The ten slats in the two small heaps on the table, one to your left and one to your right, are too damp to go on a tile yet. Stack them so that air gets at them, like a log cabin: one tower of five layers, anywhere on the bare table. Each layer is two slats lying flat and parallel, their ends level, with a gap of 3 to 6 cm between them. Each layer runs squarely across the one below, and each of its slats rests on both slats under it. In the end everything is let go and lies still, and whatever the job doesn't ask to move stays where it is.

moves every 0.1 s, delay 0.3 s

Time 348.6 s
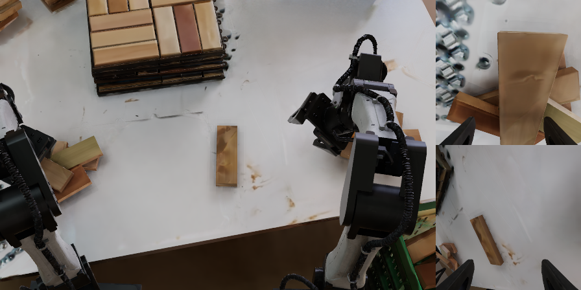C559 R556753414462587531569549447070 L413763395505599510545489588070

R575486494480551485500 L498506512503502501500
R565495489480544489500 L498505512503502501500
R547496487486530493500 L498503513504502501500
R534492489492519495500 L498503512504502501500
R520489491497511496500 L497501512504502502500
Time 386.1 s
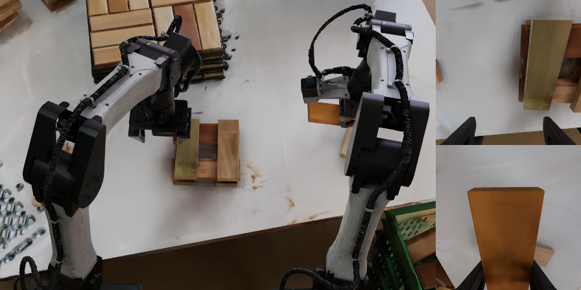C559 R562750419486599502503498600043 L471751404496600501600504500069

R424492483505507493490 L430499497517508504500
R424493485506507494490 L431501497517509504500
R425494486507507495490 L432501497517510505500
R431495490506507496490 L438500499517510504500
R434497495506508496490 L445499500516511503500
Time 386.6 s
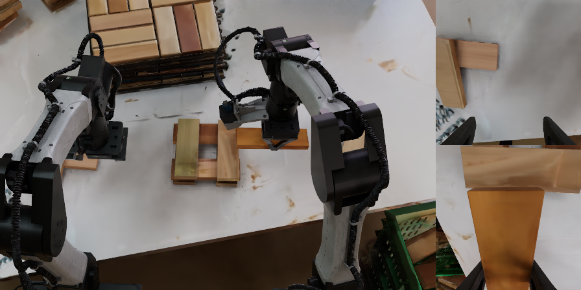C559 R526752406495600495496505600043 L441753395494599512600506500069

R451497501505508497490 L460497505514511503500
R467496500504508498490 L472496507513511503500
R487493502503507499490 L487494510511510502500
R498491505503506499490 L494493510509507502500
R502491506503504499490 L498492510508505501500
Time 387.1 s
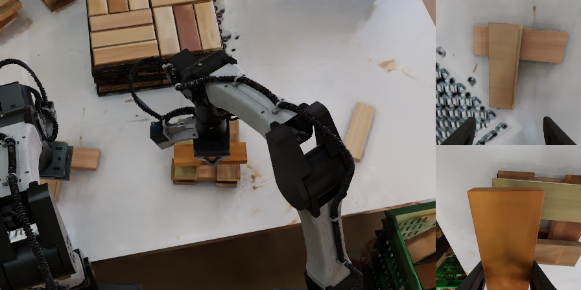C559 R499754400500600497496503600043 L420756391492597523600508498069

R503491506503503500490 L499493509507503501500
R503492505502503500490 L499493508506502501500
R502492505502503500490 L498493508506501501500
R501492505 L498494506505501501500
R501494503 L498496504504500501500
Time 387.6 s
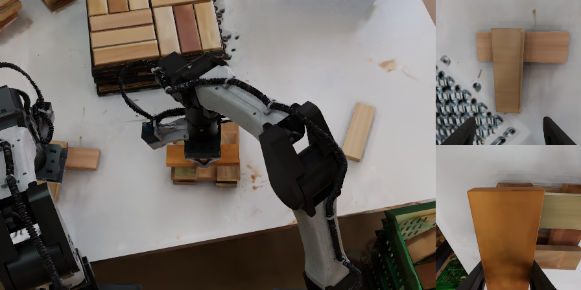C559 R499754400501600497500503600043 L419755391494596526599509493069

R502497501 L499499502
R502498500
R501498501
R501498501
hold
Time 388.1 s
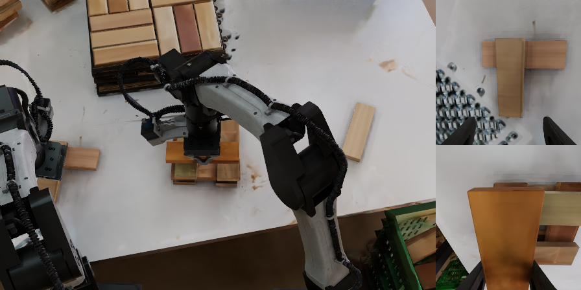C559 R499753401501600499502501600043 L418754393493595531599510492069

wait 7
R497504507504500503490 L497506508499500499500
R494509514506500505490 L494513517498500498500
R494516517508500506490 L492523523496499497500
R496521518509500506490 L491528528496499497500
R500523508505499503490 L494526524495500497500
R503522500502499501490 L497525517494500496500
R502518498500498500490 L500522511494500496500
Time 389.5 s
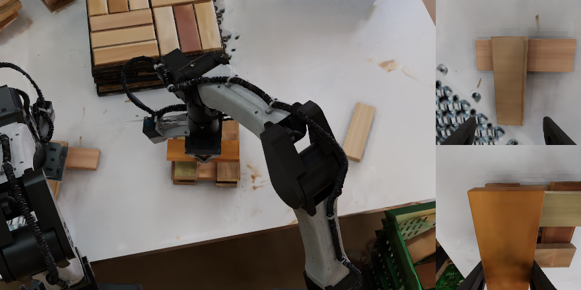C559 R499756403499600501504499600043 L417762395496597524599506492069

R503516496499498499490 L501519508494500496500
R501513498 L501513508495500497500
R502514497499498499490 L501508508497500498500
R501512498 L501503508
R500510500 L501500507
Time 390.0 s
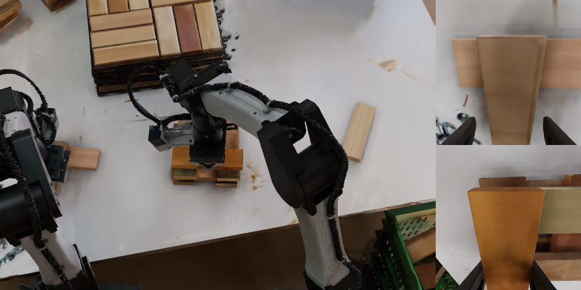C559 R501762402501600500504500600043 L417772397501599514600501491069

R500510500 L502500506
R500510500 L502500506
R500510500 L502500506
R500510500 L502500506
R500509500 L502500505
R500507500 L502500503
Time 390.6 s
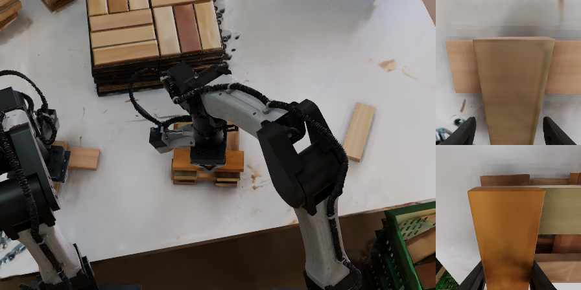C559 R501762401501600500504500600043 L417773397501599513600500492069

R499505500
R500504500
R500504499
R501503499
R501503499
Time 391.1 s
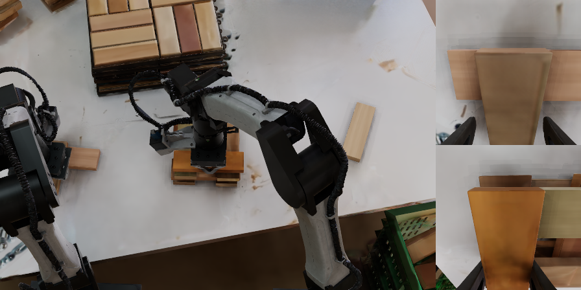C559 R501764402501600500503500600043 L417773399501599514600500492069

R500501499
hold
hold
hold
R500500499500500500528 L500500500500500500460
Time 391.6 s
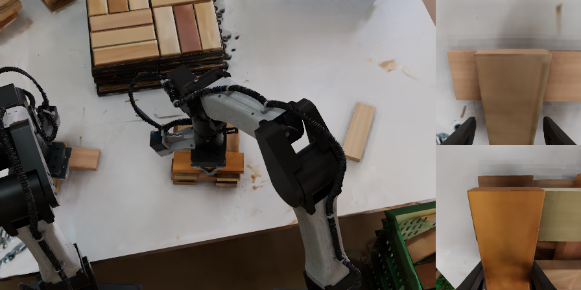C559 R501765402501600500502500600043 L417773399501599514600500492069

R500500499500500500528 L500500500500500500460
R500500499500500500525 L500500500500500500460
L499500499500500500460
L499500500500500500460
L499500500500500500460
hold
